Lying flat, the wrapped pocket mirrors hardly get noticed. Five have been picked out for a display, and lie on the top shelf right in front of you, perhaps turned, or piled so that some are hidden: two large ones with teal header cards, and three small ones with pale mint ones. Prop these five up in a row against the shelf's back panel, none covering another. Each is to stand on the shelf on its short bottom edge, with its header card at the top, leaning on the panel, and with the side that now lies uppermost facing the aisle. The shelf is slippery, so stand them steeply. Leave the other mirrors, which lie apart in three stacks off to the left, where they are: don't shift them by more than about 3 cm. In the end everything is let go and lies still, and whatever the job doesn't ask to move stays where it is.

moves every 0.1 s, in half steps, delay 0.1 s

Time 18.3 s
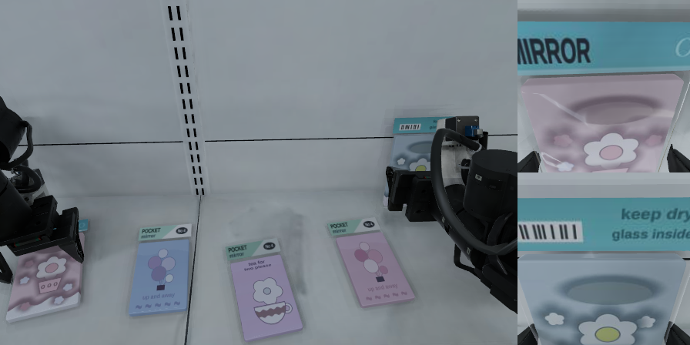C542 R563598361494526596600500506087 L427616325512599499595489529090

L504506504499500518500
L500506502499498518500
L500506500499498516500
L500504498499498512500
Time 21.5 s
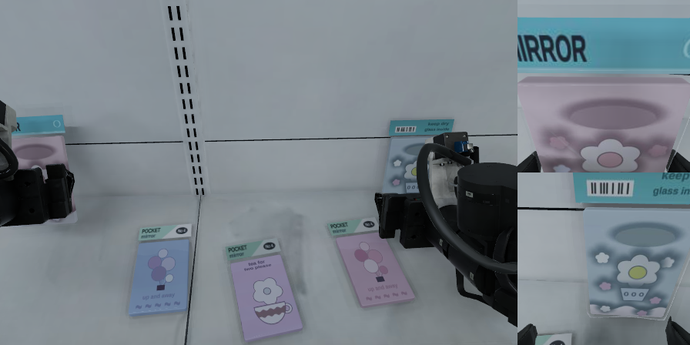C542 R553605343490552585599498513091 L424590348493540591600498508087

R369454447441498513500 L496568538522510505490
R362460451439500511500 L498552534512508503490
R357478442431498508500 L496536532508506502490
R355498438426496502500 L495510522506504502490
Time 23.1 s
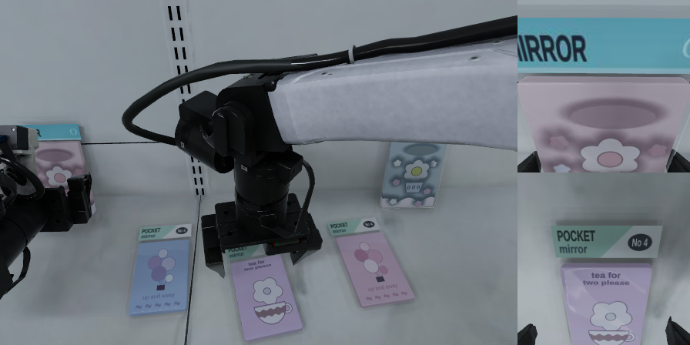C542 R501608323496600502598503522091 L423601356497529596600499503087

R509522480494500494500
R509520482494500494500
R505512488
R502506494
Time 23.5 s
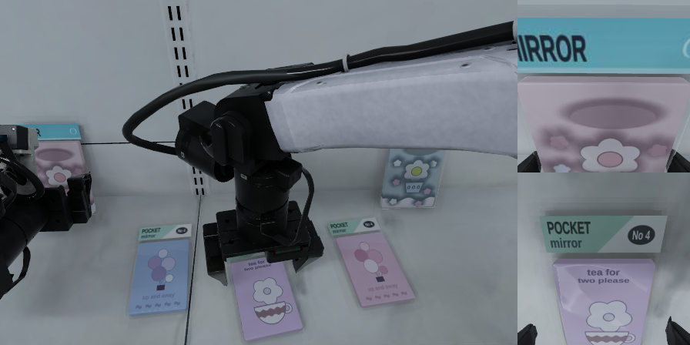C542 R502611321499600500598501522091 L423601356497529596600499503087

R502500496
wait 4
R502504498
R504510494
R504512492
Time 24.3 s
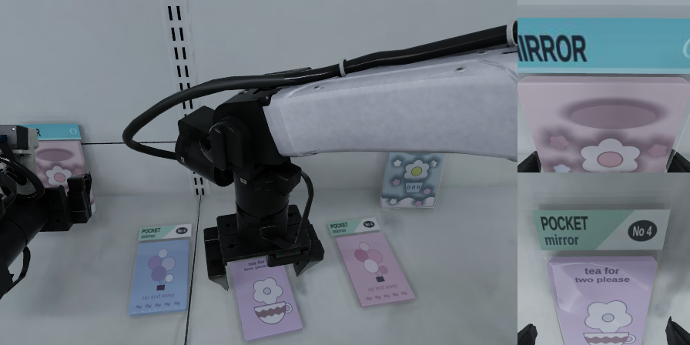C542 R503612319500600499598500522091 L423601356497529596600499503087

R498508498
R496506502
R496506504
R496508504
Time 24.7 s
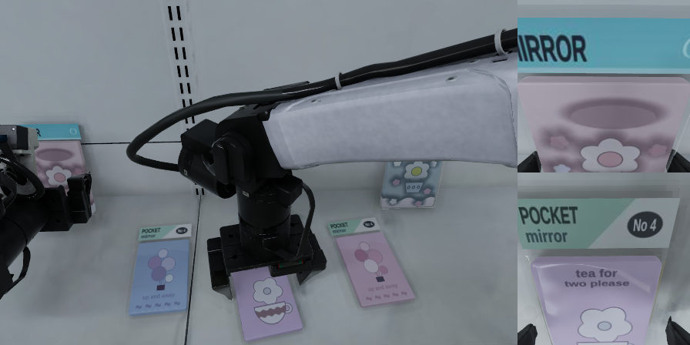C542 R503615318501600499598500522091 L423601356497529596600499503087

R496510504
R496510504
R498508502
R498504502
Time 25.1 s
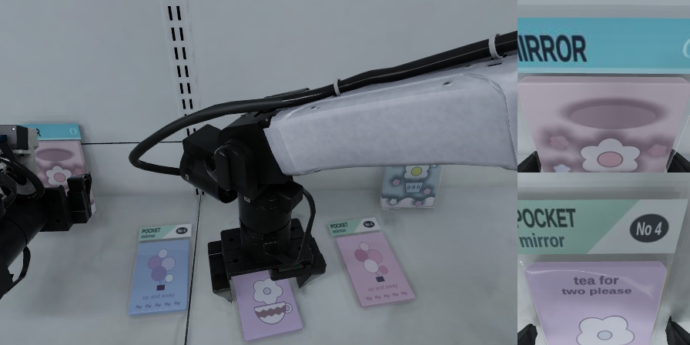C542 R503616319500600499598500522091 L423601356497529596600499503087

R496502504
R496500504
R496500504
R496500504
R496500504
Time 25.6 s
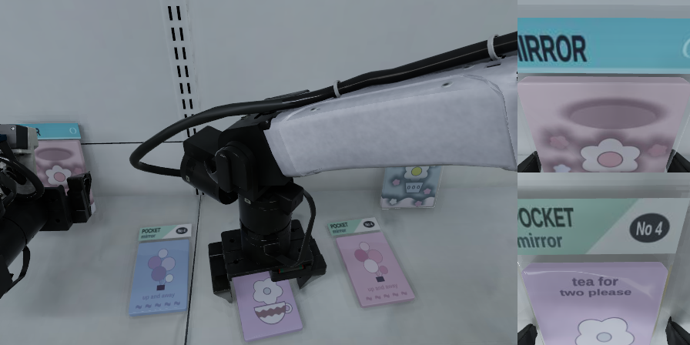C542 R503616319500600499598500522091 L423600356497529596600499503087

hold
hold
R498500502500498500470 L500508504
R498498502500498500470 L500516506
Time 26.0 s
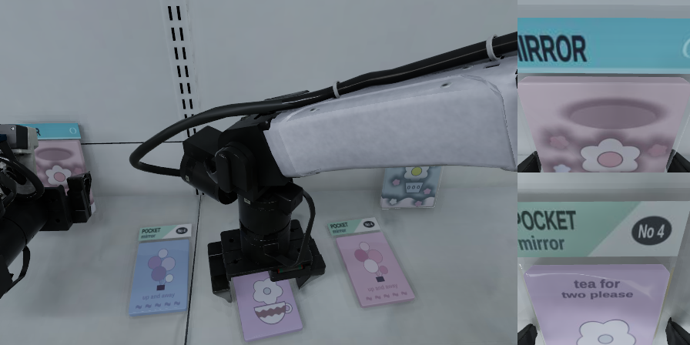C542 R503617319500600499598501522075 L423600357497528596600500503087

R498498502500498500486 L500522506
R498498502500498500487 L498532506
R502468508508502498487 L498532504494500500514
R503438514516504495490 L500524506496500500506
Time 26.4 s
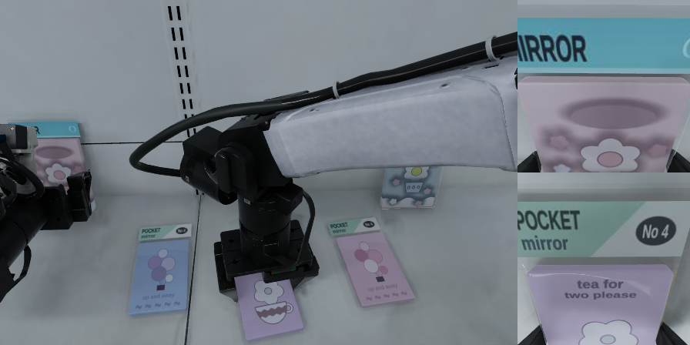C542 R503617319500600499598500522075 L423600357497526596600500503088

R494412534542510504490 L500522504
R479392557569512518490 L500526504492500500500
R480378567589514523490 L498526496492500500500
R496376566593518519490 L499522490492500500500
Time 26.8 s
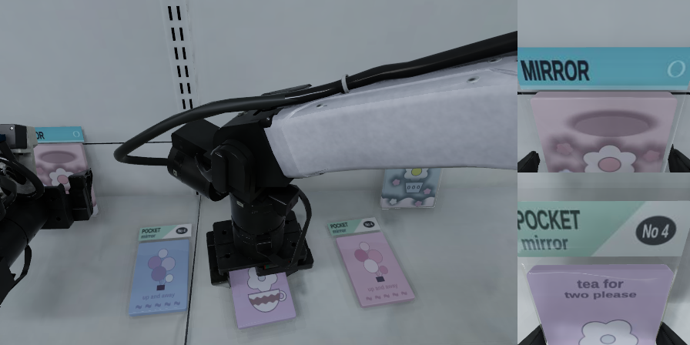C542 R499608323494597524598502520075 L423600357497525597600500503091

R510396571594518511490 L501516474494500500500
R520412573592520503490 L500512458494500500500
R526432583590520495490 L501498436494500500500
R527440590591518491490 L502476426
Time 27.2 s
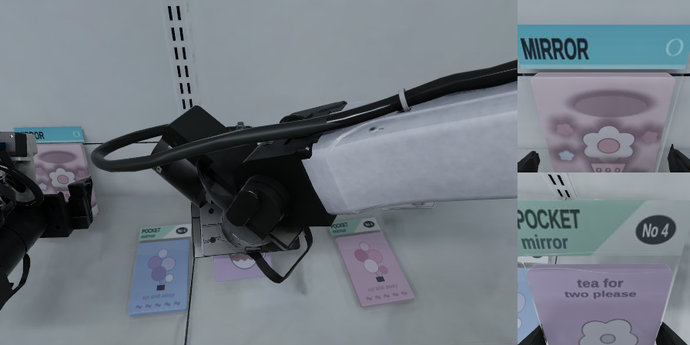C542 R494599334486575565599505515075 L424601352497527596600500503091

R525460597585518490490 L502472430
R525492597577518486490 L501484436
R530528584557518481490 L502502456494502500500
R538550572537518476490 L501512474494502500500
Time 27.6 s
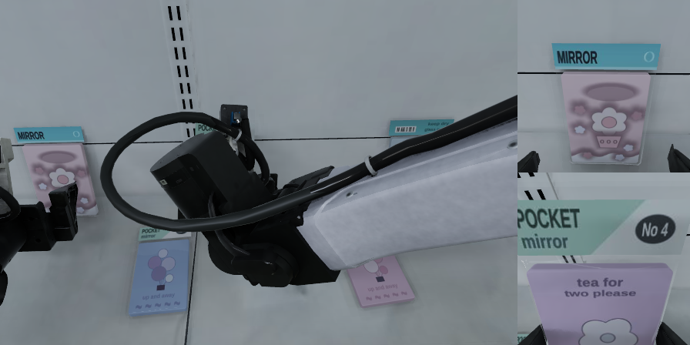C542 R488594349484537592599510513075 L424593343496524597600500504092

R539538560523516479490 L503520484492502500500
R529516550517512487490 L503522486492502500500
R520496531512508493490 L503520486492502500500
R515482521508508496490 L501520486492502500500
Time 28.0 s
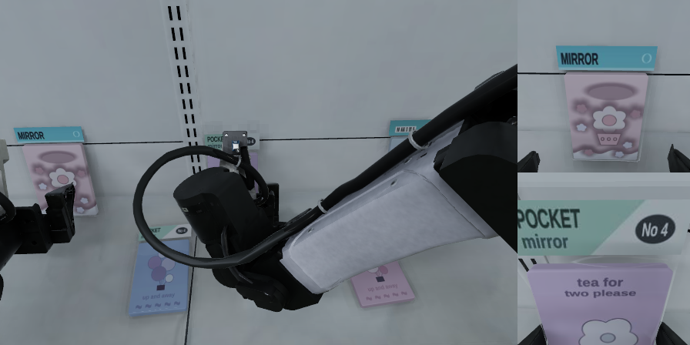C542 R491602356490529595600502510075 L424594343496525597600500504092

R513482515506508498490 L501514490494502500500
R513480515506508498490 L502506496
R513480515506508500490
R511480515504508500490
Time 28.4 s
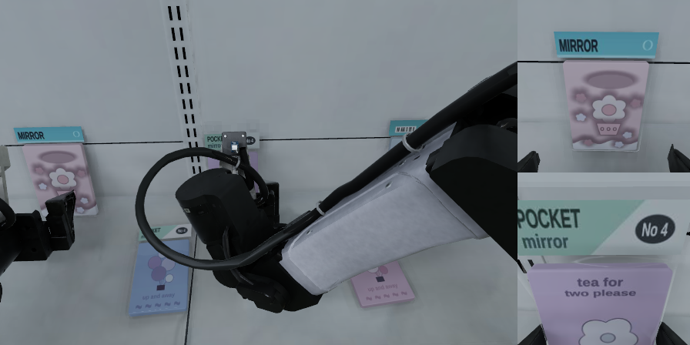C542 R492602356491529595600501509075 L424596341497527596600499504092

R509482513504506502490
R505482510504504502490
R502488504
R498488502
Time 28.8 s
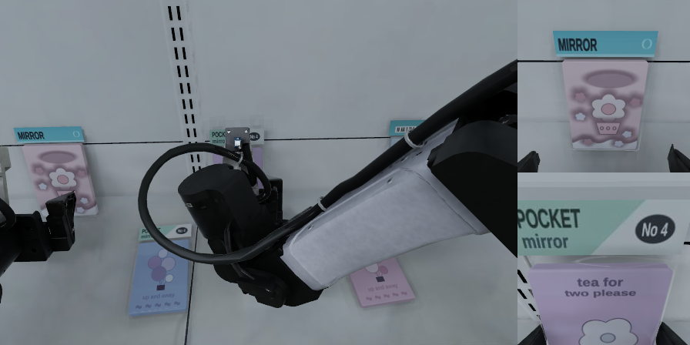C542 R493601358494528596600500506075 L424596341497528596600499504092

R498490502
R498492502
R498494500
R498494500
